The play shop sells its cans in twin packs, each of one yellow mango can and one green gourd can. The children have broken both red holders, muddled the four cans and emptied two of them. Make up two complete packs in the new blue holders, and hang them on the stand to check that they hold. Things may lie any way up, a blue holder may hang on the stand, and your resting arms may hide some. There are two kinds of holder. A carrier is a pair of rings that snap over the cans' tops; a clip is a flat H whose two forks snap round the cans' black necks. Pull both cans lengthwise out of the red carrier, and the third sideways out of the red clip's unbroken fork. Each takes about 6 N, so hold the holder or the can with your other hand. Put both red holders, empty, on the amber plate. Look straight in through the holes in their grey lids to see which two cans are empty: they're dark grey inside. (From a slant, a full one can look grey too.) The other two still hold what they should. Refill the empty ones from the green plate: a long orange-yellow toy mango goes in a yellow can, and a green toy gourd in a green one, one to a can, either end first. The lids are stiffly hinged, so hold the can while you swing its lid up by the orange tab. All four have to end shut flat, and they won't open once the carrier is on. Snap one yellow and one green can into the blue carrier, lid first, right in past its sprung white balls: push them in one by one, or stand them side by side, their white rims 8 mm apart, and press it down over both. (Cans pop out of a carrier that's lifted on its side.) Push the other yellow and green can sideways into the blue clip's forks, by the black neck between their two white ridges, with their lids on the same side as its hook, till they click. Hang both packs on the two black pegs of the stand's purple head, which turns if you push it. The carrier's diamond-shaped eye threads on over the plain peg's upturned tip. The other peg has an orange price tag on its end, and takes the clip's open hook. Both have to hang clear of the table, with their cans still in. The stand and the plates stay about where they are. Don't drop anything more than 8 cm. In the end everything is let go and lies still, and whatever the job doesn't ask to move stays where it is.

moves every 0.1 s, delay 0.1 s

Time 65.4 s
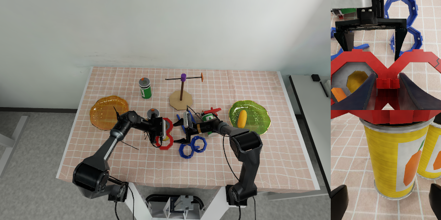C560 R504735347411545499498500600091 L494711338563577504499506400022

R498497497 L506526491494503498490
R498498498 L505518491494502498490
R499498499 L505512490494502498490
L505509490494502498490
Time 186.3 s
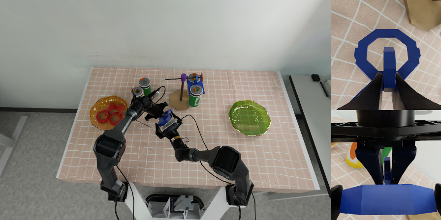C560 R491721364462518591578455542101 L490727370543589517578454542009

R500504500
R505501488
R511499476
R518497466498501500500
R523496463497502501500
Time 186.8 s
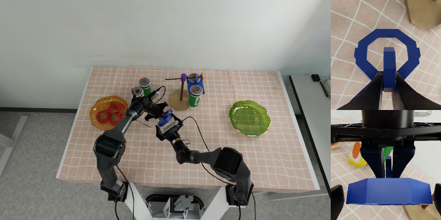C560 R492721361461518590578454543101 L490727370543589517578454542009

R536493467494504504500
R546491471491505507500
R559491477486508512500 L494492510505503501492
R568493480482510516500 L487484519511507502492
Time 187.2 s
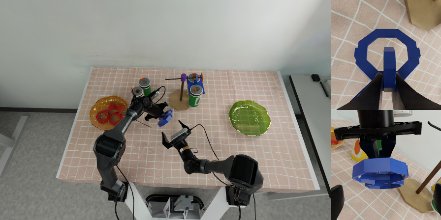C560 R501716348461520590580460544101 L490727370543589517578454542009

R569502480480510518500 L478473532519513505492
R567510478479509518500 L472465540525518507492
R555514481482507514500 L467459542528521510492
R542516484485506511500 L464457541529522512492
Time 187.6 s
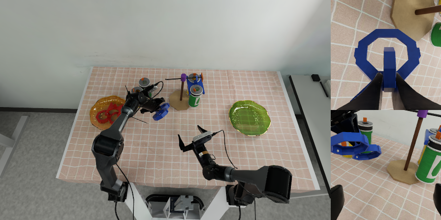C560 R525712340466528590592489538101 L484720379543586527585451520009

R524514490490503506500 L462458540529521514492
R512512495494502502500 L461460540530520516492
R505510498496501500500 L458463543530519516492
R503509498497500499500 L456466546531518516492
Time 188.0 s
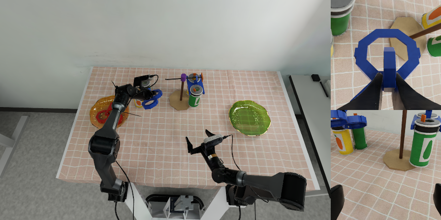C560 R532713337466531589594500535101 L472708393541581543591462484009

R503509498497500498500 L457476550531516516492
R503509499497500498500 L460485552530515517492
R503507499497500498500 L470499546524512515492
R502505499 L478509539520509513492
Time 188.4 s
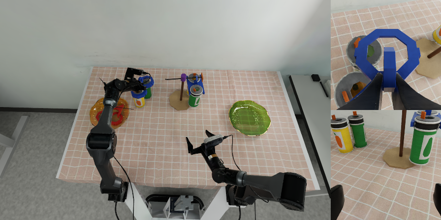C560 R532714336467533588594501535101 L459702408540570559589486457009

R501502500 L487516525513505508492
L493519516508502504492
L495514508503499501492
L496508505
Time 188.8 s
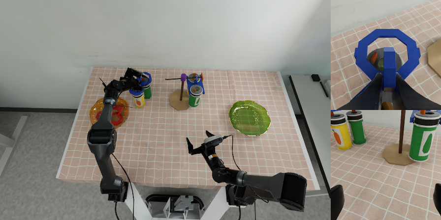C560 R533715336467535588594501535101 L456708415539565565586500449009

L496502504
L496500504
L497500504
L497500503
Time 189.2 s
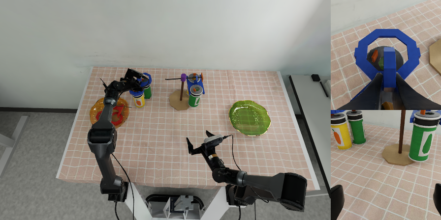C560 R533715336467535588594500535101 L456709416539565565586500449009

L497500503
L498501502
hold
hold
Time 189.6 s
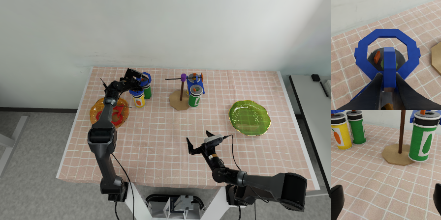C560 R533715336467535588594500535101 L455709416538564566587500450009

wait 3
L501503500
L501506500500501501492
L502508500
L502510500499501501492
L502510500
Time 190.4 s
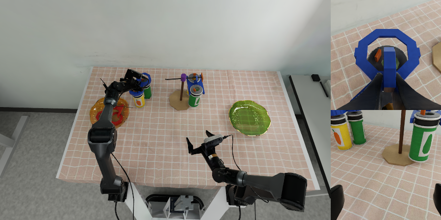C560 R533715336467535588594500535101 L455711417538565566587500450009

L503510500
L503510500
L503510500
L504511500499501501492
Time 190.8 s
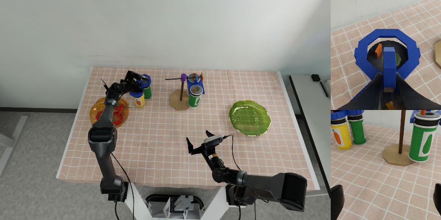C560 R533715336467535588594500535101 L455714417538565566587500450009

L504513500
L504514500
L503518500498501502492
L503522499497502502492
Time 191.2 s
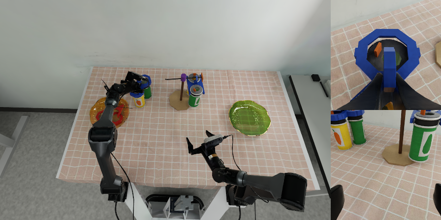C560 R533715336467535588594500535101 L455715417538564567587499451009

L502525499496502503492
L502525498496502503492
L502524498496501502492
L502524498496502502492
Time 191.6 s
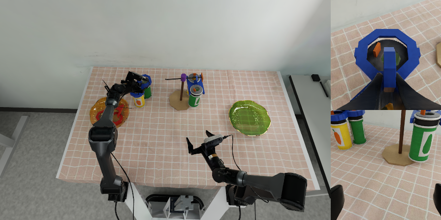C560 R533715336467535588594500535101 L455715417538564567587500451009

L502524497495502502492
L502524496495502502492
L502524496495502502492
L502523496495502502492
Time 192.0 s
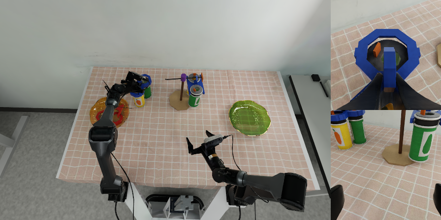C560 R533715336467535588594500535101 L455715418537564568587501451009

L502522496495501502492
L502521496495501502492
L502521496495501501492
L502521496495502501492
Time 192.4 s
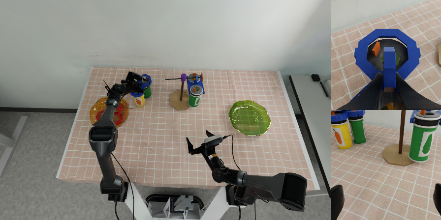C560 R533715336467535588594500535101 L455716418537564568587501451009

L502521496495502501492
L502521495495501501492
L502521495495501501492
L502521495495502501492
L502521495495502501492
L502521495495502501492
L500500500500500500492
hold
L500502500
L500502500
L501507498498500500492
L501513497497501501492
L501517497496501501492
L501522496495501502492
L502526495494501502492
L502531493493502502492
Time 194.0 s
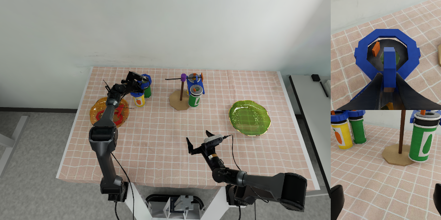C560 R533715336467535588594500535101 L455716418537563568587502451009

L502530493493502502492
L502529492493502501492
L502523493494502501492
L502523493494503502492
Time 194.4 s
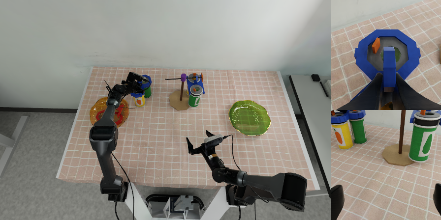C560 R533715336467535588594500535101 L455718419536564568588502452009

L502523492494503502492
L502523492494502501492
L502523493494502501492
L502523493494503502492
L502523492494503502492
L502523492494502501492
L502523493494502501492
L502523493494503502492
L502523492494503502492
L502523493494502501492
L502523493494503502492
L500500500500500500492
hold
L500503499
L500503499
L500496499
L500489499
L500484499
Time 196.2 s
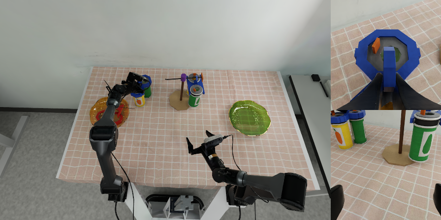C560 R533715336467535588594500535101 L455718419536564568588501452009

L501479499
L502480499
L502482500
L502482500
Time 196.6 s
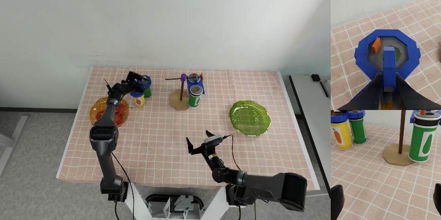C560 R533715336467535588594500535101 L455717418535566566588501452009

L503482500503501500492
L503482500503501499492
L502482500503501499492
L502483500503501500492
L502484500503500500492
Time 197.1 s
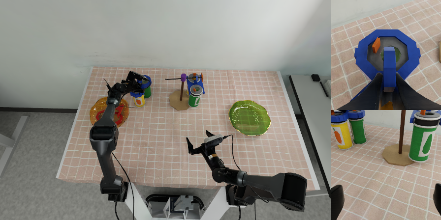C560 R533715336467535588594500535101 L455717418536567565587501451009

L501485501503500500492
L500486502503499499492
L500487502503499499492
L499487503504499499492
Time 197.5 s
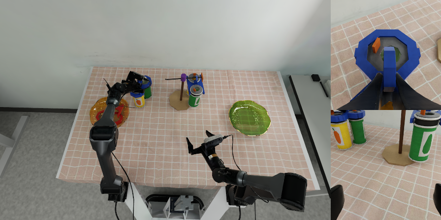C560 R533715336467535588594500535101 L455717417536567564587501450009

L499489503503499500492
L499492503
L499496503
L499499502
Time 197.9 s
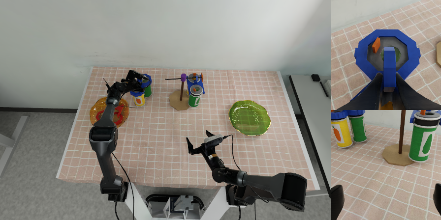C560 R533715336467535588594500535101 L456714418536566566587502451009

hold
hold
hold
hold
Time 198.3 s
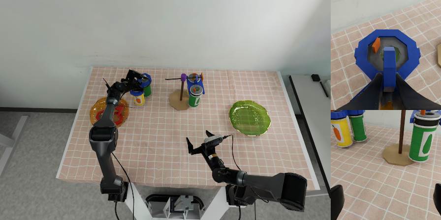C560 R533715336467535588594500535101 L455713418536565567587502451009

hold
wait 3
L510500498498499500492
L522500495496498500492
L538496492495496500492
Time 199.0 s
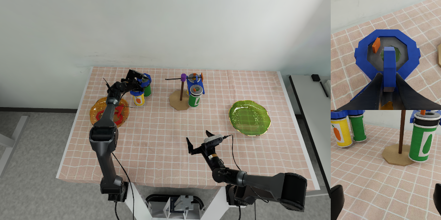C560 R533715336467535588594500535101 L456714418535566566588502452009

L550492489494494501492
L552487489496491501492
L548485490498488502492
L540487491499485502492
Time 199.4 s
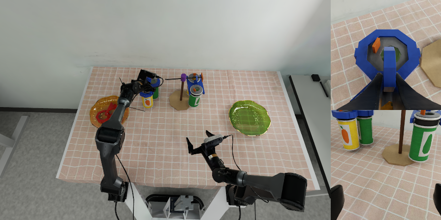C560 R533715336467535588594500535101 L471712414528571564591501459009

L533488493501483502492
L526492494502481502492
L521496495503479501492
L514500498504477500492
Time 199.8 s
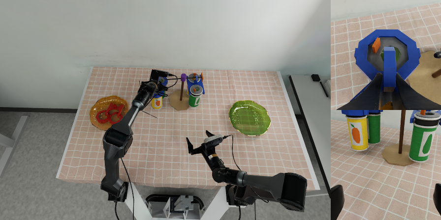C560 R533715336467535588594500535101 L484707411514571569597502477009

L509502499505476499492
L504501501506480499492
L501499501506484500492
L499499502504491501492
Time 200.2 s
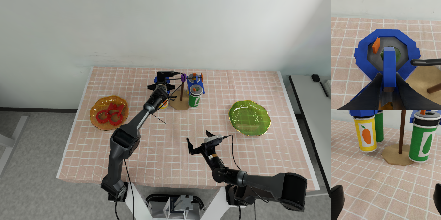C560 R533715336467535588594500535101 L488707410499567575600500502009

L497500502502496502492
L497502501501499503492
L497504501500499504492
L496504501500499504492
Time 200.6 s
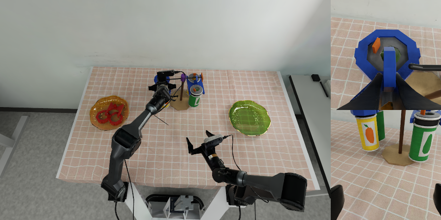C560 R533715336467535588594500535101 L488706411496565576600497507009

L497504501500500505492
L497503500500500504492
L499502500
L499502499
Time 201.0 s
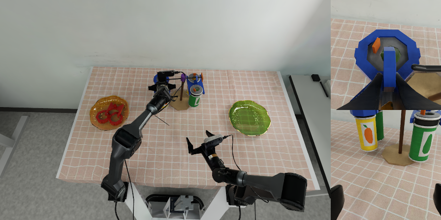C560 R533715336467535588594500535101 L488706411494564577600500508009

L500502499
hold
hold
hold
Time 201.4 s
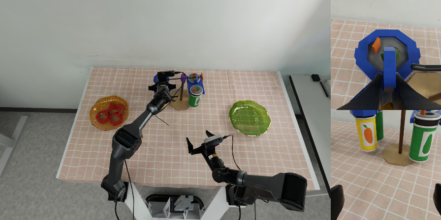C560 R533715336467535588594500535101 L488706411494564577600501508009

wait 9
L502500501
L504499501
L506498501501500500492
L508495502
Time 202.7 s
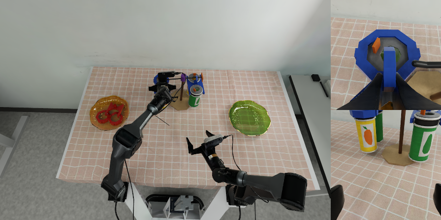C560 R533715336467535588594500535101 L488707411493565576600502508009

L507493503
L505492503503500499492
L502492502
L501493502
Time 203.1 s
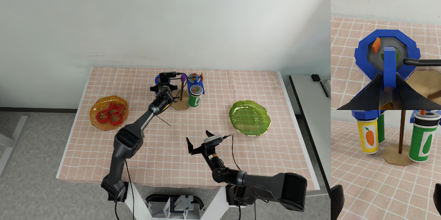C560 R533715336467535588594500535101 L490708411493564576600502508009

L501493502
L501494502
L501494501
L501495501
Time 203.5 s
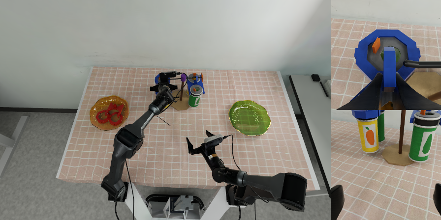C560 R533715336467535588594500535101 L490707411493564577600502508009

L501496501
L501497501
hold
hold
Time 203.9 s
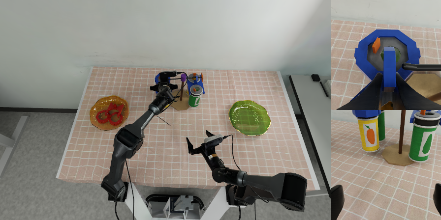C560 R533715336467535588594500535101 L490706411493563577600501508009

hold
L501499500500500499492
L502497499
L501497499
L501498499
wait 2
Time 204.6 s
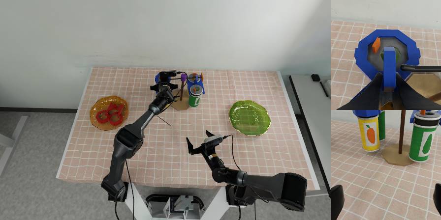C560 R533715336467535588594500535101 L490706411493563578600501508009

L504499499498500499492
L508499500
L511501500
L512506499
L513509499
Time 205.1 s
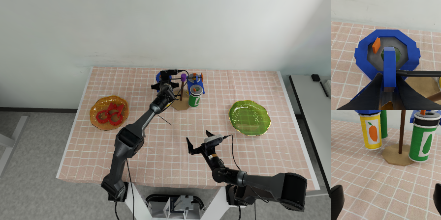C560 R533715336467535588594500535101 L492704412493563577600500509009

L517508499
L522508500
L527508500499503499492
L530511499499504499492
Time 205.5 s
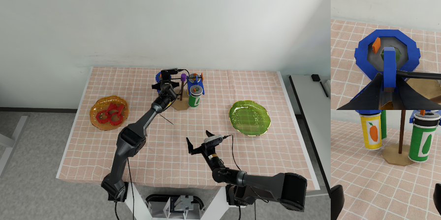C560 R533715336467535588594500535101 L491704412490564576599501512009

L533514498500506499492
L532513496500506499492
L530512495500506499492
L517505498500504499492
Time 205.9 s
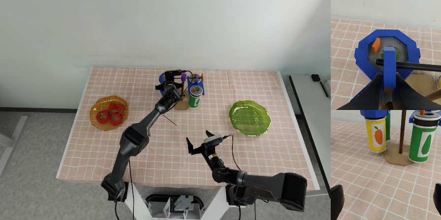C560 R533715336467535588594500535101 L498707412492564576600501510009

L504503500
L499504501
L498504501
L499504501
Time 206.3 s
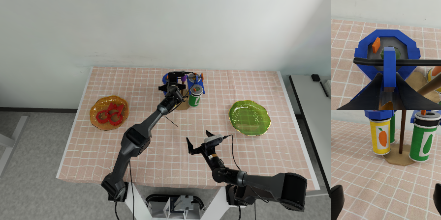C560 R533715336467535588594500535101 L501707411494563577600500508009

L499503500
L499503500
L499503500
L499503500
L499503500
L499502500
L499502500
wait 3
L500501500500499500522
L500501499500499500522
